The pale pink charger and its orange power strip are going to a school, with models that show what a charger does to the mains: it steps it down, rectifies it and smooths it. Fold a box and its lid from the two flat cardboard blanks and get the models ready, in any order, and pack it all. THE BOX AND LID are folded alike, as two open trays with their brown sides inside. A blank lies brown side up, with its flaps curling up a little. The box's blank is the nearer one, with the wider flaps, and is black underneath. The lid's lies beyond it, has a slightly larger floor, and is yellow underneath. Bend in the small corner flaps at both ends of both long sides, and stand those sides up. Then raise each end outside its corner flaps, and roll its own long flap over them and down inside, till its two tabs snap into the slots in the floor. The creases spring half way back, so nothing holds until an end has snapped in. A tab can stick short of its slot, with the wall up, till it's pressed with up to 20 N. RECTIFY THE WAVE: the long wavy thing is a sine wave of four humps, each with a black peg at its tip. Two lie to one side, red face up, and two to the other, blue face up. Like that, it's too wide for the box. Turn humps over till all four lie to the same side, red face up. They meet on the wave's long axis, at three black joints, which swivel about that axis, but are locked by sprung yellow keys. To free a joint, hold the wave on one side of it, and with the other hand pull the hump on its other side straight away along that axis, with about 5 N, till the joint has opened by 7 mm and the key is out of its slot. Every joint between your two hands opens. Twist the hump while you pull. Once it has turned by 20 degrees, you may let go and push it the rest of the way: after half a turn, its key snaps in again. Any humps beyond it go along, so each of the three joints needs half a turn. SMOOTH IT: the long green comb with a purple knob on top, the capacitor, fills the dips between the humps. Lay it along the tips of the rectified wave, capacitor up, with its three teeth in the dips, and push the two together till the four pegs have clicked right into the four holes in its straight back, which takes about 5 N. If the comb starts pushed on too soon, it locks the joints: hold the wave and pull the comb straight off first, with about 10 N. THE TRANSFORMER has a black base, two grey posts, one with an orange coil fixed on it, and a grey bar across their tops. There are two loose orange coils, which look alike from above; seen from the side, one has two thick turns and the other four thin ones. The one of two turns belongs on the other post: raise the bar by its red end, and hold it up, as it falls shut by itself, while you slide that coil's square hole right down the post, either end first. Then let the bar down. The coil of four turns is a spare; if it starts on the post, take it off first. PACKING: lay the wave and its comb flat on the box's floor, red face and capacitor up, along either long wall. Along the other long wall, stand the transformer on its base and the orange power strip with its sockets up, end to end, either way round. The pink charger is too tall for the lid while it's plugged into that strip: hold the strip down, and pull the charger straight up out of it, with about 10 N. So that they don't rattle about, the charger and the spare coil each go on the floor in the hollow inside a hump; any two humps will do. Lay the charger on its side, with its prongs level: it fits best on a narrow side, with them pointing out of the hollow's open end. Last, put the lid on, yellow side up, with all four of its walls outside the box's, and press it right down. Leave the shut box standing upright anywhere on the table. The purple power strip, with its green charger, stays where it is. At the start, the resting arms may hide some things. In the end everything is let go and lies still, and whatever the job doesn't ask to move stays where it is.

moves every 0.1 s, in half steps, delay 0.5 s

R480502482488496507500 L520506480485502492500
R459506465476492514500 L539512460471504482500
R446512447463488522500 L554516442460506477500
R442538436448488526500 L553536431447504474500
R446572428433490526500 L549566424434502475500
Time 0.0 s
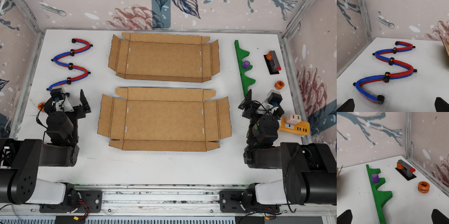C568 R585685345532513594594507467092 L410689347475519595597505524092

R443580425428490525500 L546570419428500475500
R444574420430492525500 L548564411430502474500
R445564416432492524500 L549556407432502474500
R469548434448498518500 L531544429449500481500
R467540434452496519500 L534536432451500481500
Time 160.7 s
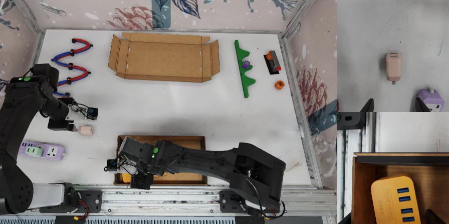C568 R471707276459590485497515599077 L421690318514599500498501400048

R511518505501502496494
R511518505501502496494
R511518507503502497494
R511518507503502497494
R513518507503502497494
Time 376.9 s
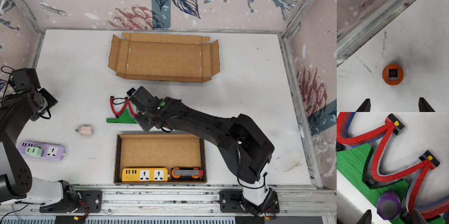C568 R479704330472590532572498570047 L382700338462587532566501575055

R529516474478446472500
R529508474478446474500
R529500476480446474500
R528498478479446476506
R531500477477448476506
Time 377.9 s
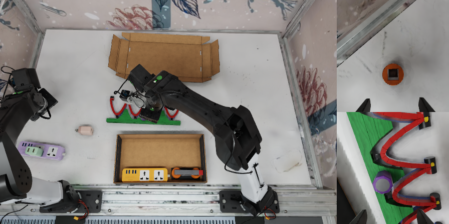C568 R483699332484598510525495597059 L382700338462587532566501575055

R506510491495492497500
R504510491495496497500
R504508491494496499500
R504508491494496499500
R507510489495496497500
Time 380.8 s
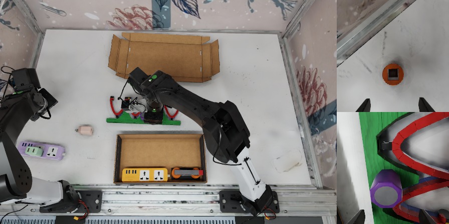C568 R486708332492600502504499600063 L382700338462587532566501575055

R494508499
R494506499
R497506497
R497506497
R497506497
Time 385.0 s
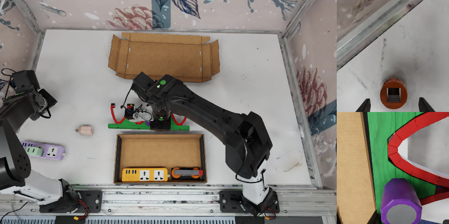C568 R493695316492600497503503600028 L378707342461586532565500576055

R498462450512502519490 L502518499
R496468460512504519490 L502514499
R501474457510502517490 L502512499
R500472461510502517490 L500512498
R494470474510502517490 L502512499
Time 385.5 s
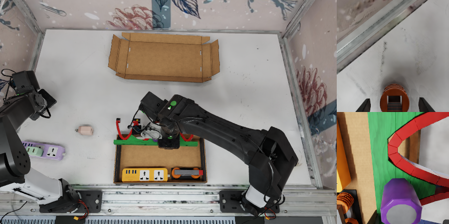C568 R499694301491600497501503600028 L376709342461586533564500576055

R490476483511502515490 L502512499
R488480491511502515490 L500512498
R487484493509502513490 L500512498
R489484493509502513490 L502512499
R487482495511502513490 L502512499
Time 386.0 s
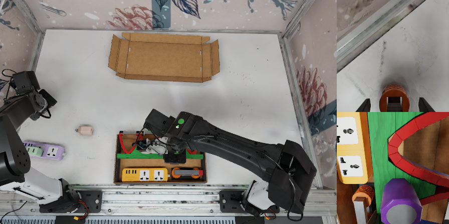C568 R502695291490599497500503600028 L377709343461586533565500576055

R489484493511502513490 L502512499
R489482495511502513490 L502512499
R487478501511502515490 L502512499
R486474505511502515490 L502510499
R486472507511502513490 L500506498
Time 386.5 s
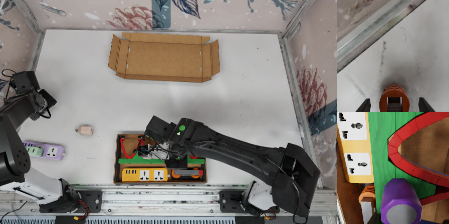C568 R503697288490599496500504600028 L376709343461586533565500576055

R486472507511502513490
R486472507511502513490
R486472507511502513490
R486470507511502513490
R486470507511502513490
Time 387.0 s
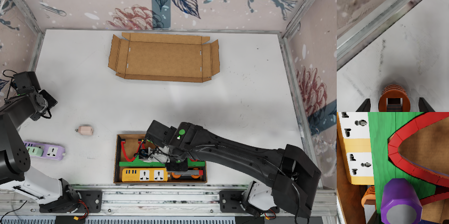C568 R504698286490599496499504600028 L377711342462587532565501576055

R488474505509502513490
R490480506508502510490
R490482506508502508490
R490482506508502508490
R490482506508502508490
R490482506508502508490
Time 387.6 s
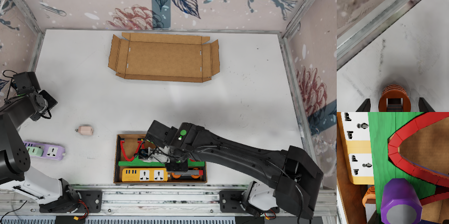C568 R503697286489599497500503600028 L377711342462587532565501576055

R490482506508500508490
R490482506508500508490
R490482506508500508490
R490482506508500508490
R490482506508500510490
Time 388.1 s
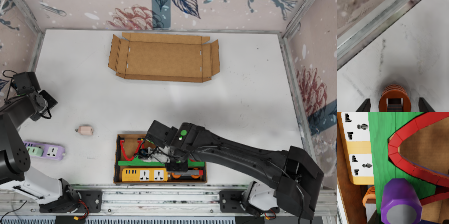C568 R503697286489599497500503600028 L377711342462587532565501576055

R490482506508500510490
R492484506506500508490
R495490505505500505490
R495490505505500505490
R495490505505500505490
R495490505505500505490
R495490505505500505490
R495492505505500505490
R495492505505500505490
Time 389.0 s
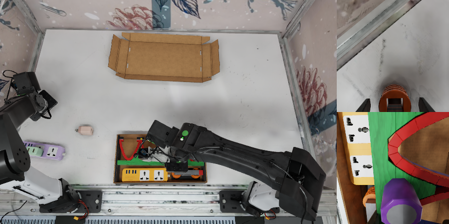C568 R503696286487599498500502600028 L377711342462587532565501576055

R495494503
R498496501
hold
hold
R498496501
R498496501
R498498501
R498498501
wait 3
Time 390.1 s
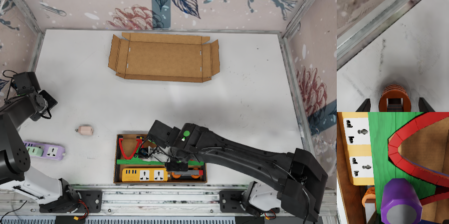C568 R503695287485599500500500600028 L377711342462587532565501576055

R496500501496496501490 L500500500500500500460
R492502500489494501490 L500500500500500500460
R491504502487494503490 L503472497498500500463
R489508503487492503490 L504444493496500499468
R493520504488496499490 L508422494498504500468
R493530502490496499490 L510400501502506500468
R496530499492496500490 L529406493504516501490
R498528500494498500490 L546424481502524500490
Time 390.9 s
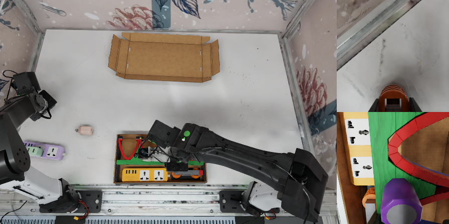C568 R502695286484599499499501600028 L377711342462587532565501576033

R505522497494498499490 L569446466500534498490
R506512500496498501490 L583462457499540498490
R506508500 L575476464499536498490
R508508502496500499490 L575478464498536500490
R508506502 L578476462500538500490
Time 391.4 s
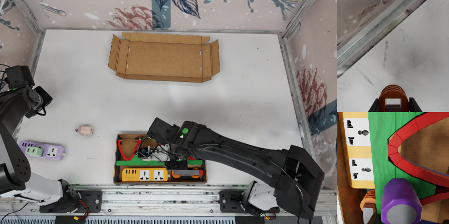C568 R502698287484599495497504600028 L378700341463587532567502574033

R508506502496500499490 L573478463500536500490
R505508503497500495490 L574474461500538498490
R503508505498500491490 L577476458500538498490
R501510504498500491490 L572480461500534498490
R501512504497500489490 L575480455500536498490
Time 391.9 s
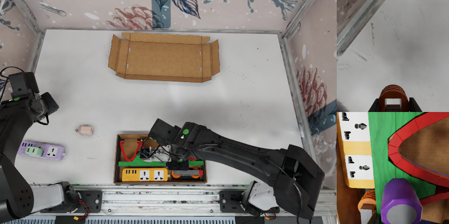C568 R503700287485599495497505600028 L390695333471588538581501559033

R499512506497500489490 L575480455498536500490
R497510505499500489490 L569482458498534500490
R497518503498500491490 L571480456500534500490
R500524502498500491490 L570482454500534500490
R500526502498500493490 L564482459500530500490
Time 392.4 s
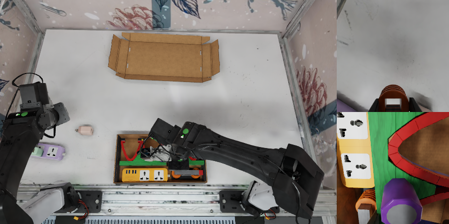C568 R504700287486599495498504600028 L404691326480588544592501539033

R500528500498500493490 L556482465500528500490
R500528500497500495490 L547484469500524500490
R503532497495500495490 L544484472502522500490
R505532497496500493490 L537484476502518499490
R505530497496500493490 L530486481502514500490
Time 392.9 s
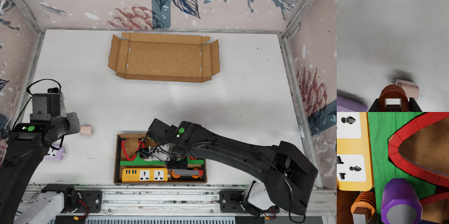C568 R504702288490599495498504600028 L417688319490587548598501518033

R505526497495500495490 L520488485502510500490
R505526497495500495490 L513488489504506501490
R505530495495500495490 L506486493
R505532497495500495490 L503486497
R505534497495500495490 L503488497
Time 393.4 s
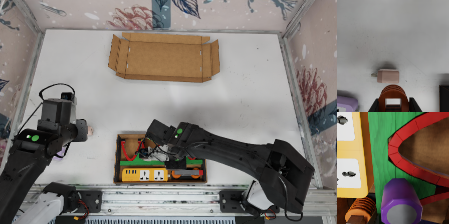C568 R503705289490599496498504600028 L426686314498587549600501503033

R503532497 L502490499
R502526499 L502488499
R503522497 L502488499
R505518497 L502488499
R507518496495500495490 L502490499
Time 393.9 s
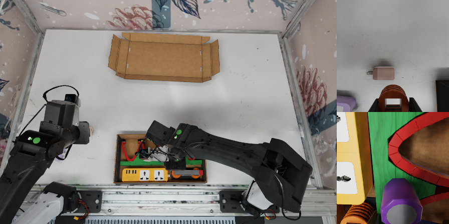C568 R503707289490599496498504600028 L428686313499588548600501499033

R507518496495500495490 L502490499
R507518496495500495490 L500490498
R507516496495500495490 L500490498
R507516496495500495490 L500490498
R507516496495500495490 L500492498
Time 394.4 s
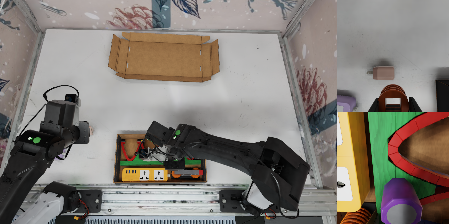C568 R502709289489599496498504600028 L428686313499588548600502499033

R508516494495500495490 L502492500
R507516496495500495490 L502492500
R507516496495500495490 L502492500
R507514496495500495490 L502492500
R507514496495500495490 L502492500
R507514496495500495490 L500492500
R507514496495500495490 L500492500
R507514496495500495490 L500496500
R507514496495500495490
R507510496495500495490
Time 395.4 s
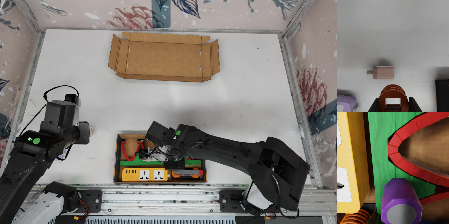C568 R502709289489599496498503600028 L428685313499587549600502499033

R505506495
R503506495
R501506494
R501506496
R501506496
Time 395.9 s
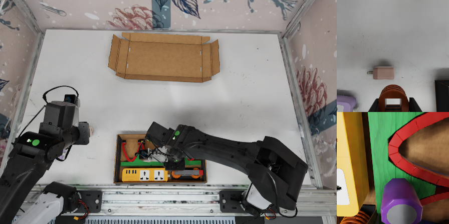C568 R503710289490599496498504600028 L428685313499587550600501499033

R501506496
R501506496
R501504496
R501504496
R501504496
R501504496
R501504496
R501504494496500499514
R501504494496500499514
R501504494496500499513
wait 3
R507468496
R512438493499500496500
R514424493
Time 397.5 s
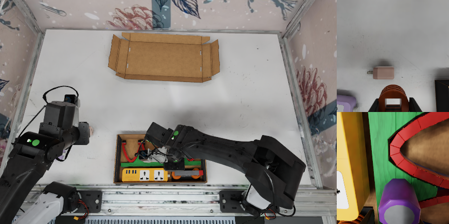C568 R503711288491599494498505600041 L428685312499587550600502499033

R509404496
R511400497
R512420495
R512424503500506500500
R514426510499512504500
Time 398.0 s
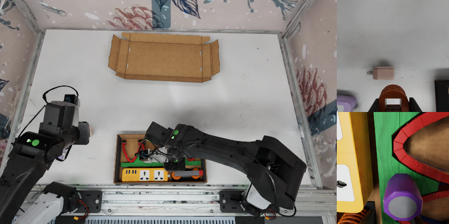C568 R503708288492599493498507600041 L429685313499587550600501499033

R513436528500522508500 L529500493500492498490
R513448545503532513500 L557500488502484499490
R516466543503530511500 L564500485502480499490
R518478542501530511500 L557504488500476500490
R518484542501532511500 L553508487500476502490
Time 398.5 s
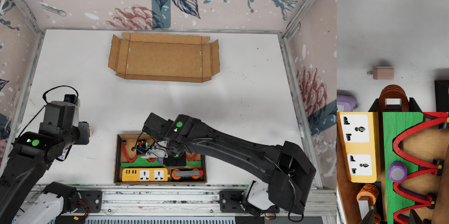C568 R502694289491599494498506600041 L429685313499587550600501499033

R519486548501534513500 L560510484501480502490
R520488551503536513500 L567508482501486502490
R518490550503536513500 L564506483503486503490
R519488548503536511500 L566506486501486502490
R516488552503536511500 L566508484501488504490
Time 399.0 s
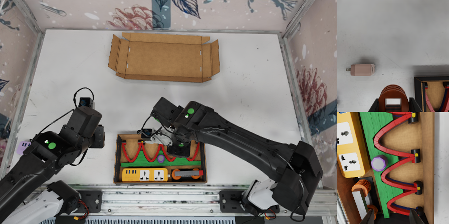C568 R505688296486599495514507599041 L442684310500586551600500499033

R515490553503536511500 L566510484501488504490
R514492557503536511500 L564510483502490507490
R513490561503536513500 L562512483502490507490
R513490563505538514500 L564514485502492507490
R511488563505536512500 L557514488502494507490
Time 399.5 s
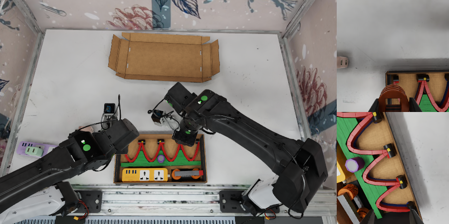C568 R510688307480598498537510592041 L462685305500586551600500500033

R513488571505540514500 L550526490503496505490
R516488581505546514500 L543536493501498504490
R522488590504550516500 L522554495
R524486593504552516500 L509564498499498504490
R522484592506552516500 L496552501
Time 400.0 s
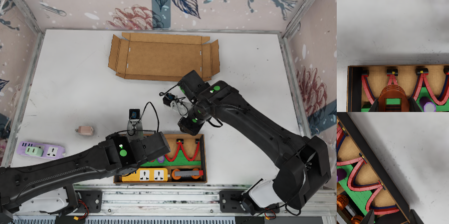C568 R515688316475597502555512583041 L478685302501586551600499500033

R522484592506554516500 L488542499498498508490
R524484591506554516500 L488530499498498508490
R526484593506554516500 L484526498498498508490
R527484596506554516500 L482526497498500510490
R527484596506554516500 L480526497497500512490
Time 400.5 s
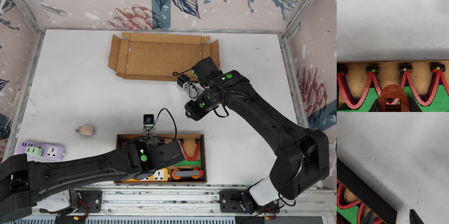C568 R521687329471595510575516564041 L486691300502586551600498500033

R529484596506556516500 L478526496497500512490
R531484595506556516500 L478526496497500512490
R533484595509556515500 L478528496497500512490
R534484591507554512500 L478528496497500512490
R525484572508542508500 L478526496497500512490
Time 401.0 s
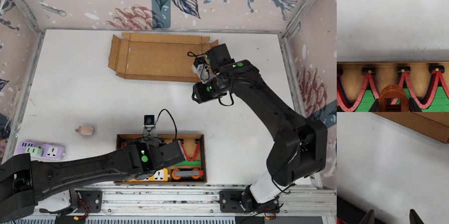C568 R527687344469593520590523536041 L487692300503586552600496500033

R524486566509538506500 L476526496497500514490
R524486560507534506500 L476526496497500514490
R526488560507534506500 L476526496497500514490
R525488554507528504500 L476526496497500514490
R522490543506526501500 L476526496497500514490
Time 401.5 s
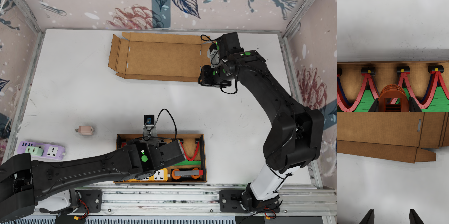C568 R533686359469591529595530506041 L488692300504585552600495500033

R519490540506522501500 L478524496497500512490
R519490540506522500500 L482518497498500510490
R521492538504520499500 L490508499
R523492539504520499500 L494504500
R522492537504520501500 L496504499
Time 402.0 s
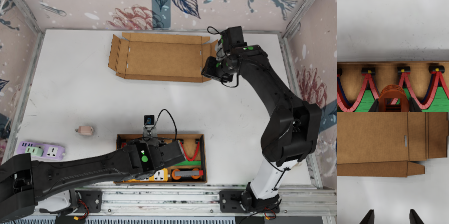C568 R536686366470589533593535490041 L487693300503586552600496500033

R520494526502516499500 L496504499
R516494519503512497500 L494504500
R513494516503510497500 L494502500
R513494516505508497500 L494502500
R512494518505506495500 L496502501
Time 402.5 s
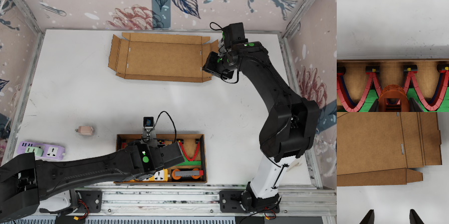C568 R538686370471589536591537482041 L486695300500586551600499500033

R512494518505506495500 L496502501
R512494518505506495500 L494502500
R513494516505506495500 L496502501
R513494516505506495500 L496502501
R513494516505506495500 L496502501
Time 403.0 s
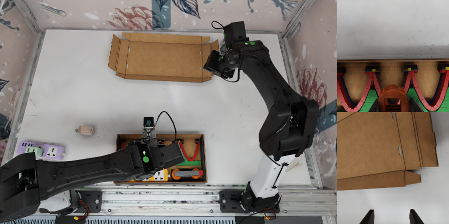C568 R538686371472589536590538478041 L485695300500586551600500500033

R513494516505506495500 L496502501
R513494516505506495500 L496502501
R511494515505506497500 L496502499
R507496512504504499500
R504498509
R500498508
R500498508
R500498508
R500498508
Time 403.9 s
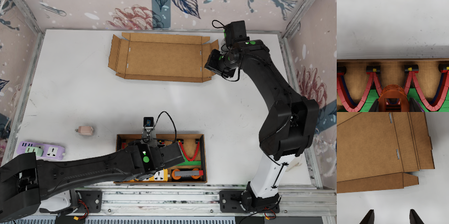C568 R540685372474589537590536476041 L485695300499586550600500500033

R500498508
R500498506
R499496506
R499498504
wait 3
L500518506
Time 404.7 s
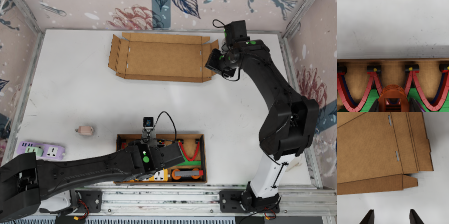C568 R540685373474589538590537476041 L485695299499586550600501500033

L501536511
L504534509
L507530512
L511522515502498492490
L511518513502496492490
L510520511501496494490
L510516509501498494490
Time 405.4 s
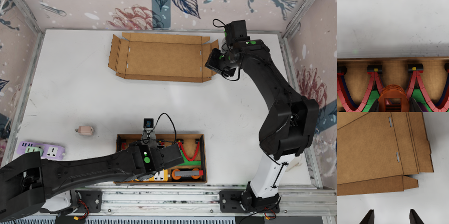C568 R540685373474589538590537476041 L484699299497587550600503500033

L508516508501498494490
L506516508501498494490
L508516508501498494490
L508510508501498494490
L506510508501498494490
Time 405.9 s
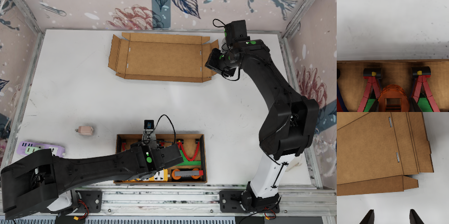C568 R540685373474589539590537476041 L484704300497587550600504500033

L509508506501498494490
L507506506501498494490
L507502506
L507500506
L507500506
